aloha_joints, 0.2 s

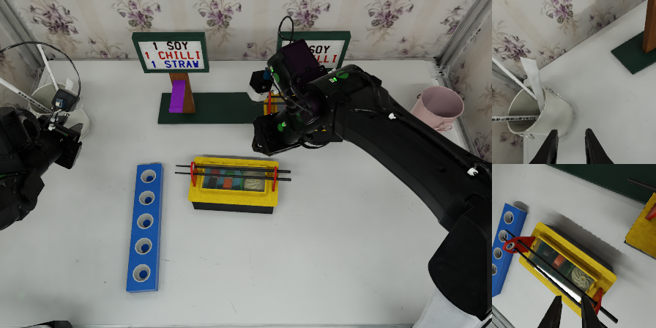R joints 29 110 96 -54 -16 7, 367 -38 157, 20 43 -88, 47 -83 -30, 17. L joints 12 86 43 14 14 37, 425 354 147, 88 -6 -48, -29 -85 -43, 25. Camera 8 -9 717, 49 0 -87, 0 -100 0
[0.209, 1.500, 0.744, 0.238, 0.241, 0.645, 0.30, 0.513, 1.913, 1.675, -0.936, -0.271, 0.130, 0.20]

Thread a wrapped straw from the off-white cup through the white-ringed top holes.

[0.218, 1.509, 0.735, 0.423, 0.153, 0.673, 0.29, 0.505, 1.949, 1.679, -0.946, -0.394, 0.216, 0.21]
